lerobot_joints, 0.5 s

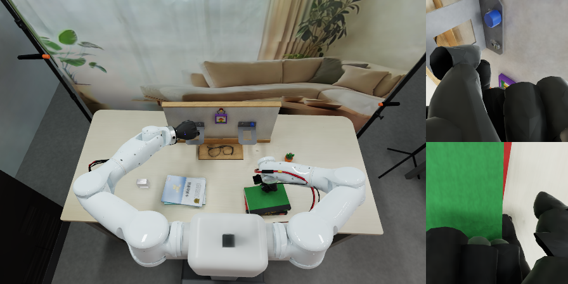R joints -20 -42 -20 -102 133 30 -71, 368 -177 37, 44 54 -71, 38 61 70, 38, tips -12 -129 194, -9 -174 193, -20 -127 109, -5 -129 101, 11 -124 92. L joints 21 -34 -3 -87 81 -18 23, 552 165 225, 38 -9 -92, 53 -79 29, 1, tips -13 134 182, -20 145 177, -34 122 110, -15 126 104, -3 128 97. Camera -146 24 1277, 52 2 -85, 1 -100 -2
{"right_j1.pos": -19.7, "right_j2.pos": -42.0, "right_j3.pos": -19.6, "right_j4.pos": -102.1, "right_j5.pos": 133.3, "right_j6.pos": 29.5, "right_j7.pos": -70.7, "right_grip.pos": 40, "right_thumb_x.pos": -11.9, "right_thumb_y.pos": -129.5, "right_thumb_z.pos": 194.1, "right_index_x.pos": -8.9, "right_index_y.pos": -174.2, "right_index_z.pos": 192.8, "right_middle_x.pos": -19.8, "right_middle_y.pos": -127.1, "right_middle_z.pos": 109.4, "right_ring_x.pos": -4.9, "right_ring_y.pos": -129.0, "right_ring_z.pos": 100.9, "right_little_x.pos": 11.0, "right_little_y.pos": -124.2, "right_little_z.pos": 92.3, "left_j1.pos": 20.9, "left_j2.pos": -33.6, "left_j3.pos": -3.3, "left_j4.pos": -87.0, "left_j5.pos": 81.0, "left_j6.pos": -18.0, "left_j7.pos": 23.2, "left_grip.pos": 1, "left_thumb_x.pos": -13.3, "left_thumb_y.pos": 134.1, "left_thumb_z.pos": 182.0, "left_index_x.pos": -20.0, "left_index_y.pos": 144.8, "left_index_z.pos": 177.4, "left_middle_x.pos": -33.6, "left_middle_y.pos": 122.4, "left_middle_z.pos": 109.9, "left_ring_x.pos": -14.8, "left_ring_y.pos": 125.9, "left_ring_z.pos": 104.3, "left_little_x.pos": -3.0, "left_little_y.pos": 128.4, "left_little_z.pos": 97.2}

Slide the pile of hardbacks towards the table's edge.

{"right_j1.pos": -19.9, "right_j2.pos": -41.1, "right_j3.pos": -19.9, "right_j4.pos": -103.6, "right_j5.pos": 133.1, "right_j6.pos": 29.0, "right_j7.pos": -71.1, "right_grip.pos": 44, "right_thumb_x.pos": -11.9, "right_thumb_y.pos": -129.5, "right_thumb_z.pos": 194.1, "right_index_x.pos": -8.8, "right_index_y.pos": -174.1, "right_index_z.pos": 192.7, "right_middle_x.pos": -19.8, "right_middle_y.pos": -127.1, "right_middle_z.pos": 109.4, "right_ring_x.pos": -4.9, "right_ring_y.pos": -129.0, "right_ring_z.pos": 100.9, "right_little_x.pos": 11.0, "right_little_y.pos": -124.2, "right_little_z.pos": 92.3, "left_j1.pos": 21.4, "left_j2.pos": -33.6, "left_j3.pos": -3.8, "left_j4.pos": -88.4, "left_j5.pos": 78.9, "left_j6.pos": -17.8, "left_j7.pos": 20.5, "left_grip.pos": 4, "left_thumb_x.pos": -13.5, "left_thumb_y.pos": 133.9, "left_thumb_z.pos": 182.1, "left_index_x.pos": -20.1, "left_index_y.pos": 145.0, "left_index_z.pos": 177.5, "left_middle_x.pos": -33.6, "left_middle_y.pos": 122.4, "left_middle_z.pos": 109.9, "left_ring_x.pos": -14.8, "left_ring_y.pos": 125.9, "left_ring_z.pos": 104.3, "left_little_x.pos": -2.9, "left_little_y.pos": 128.4, "left_little_z.pos": 97.2}
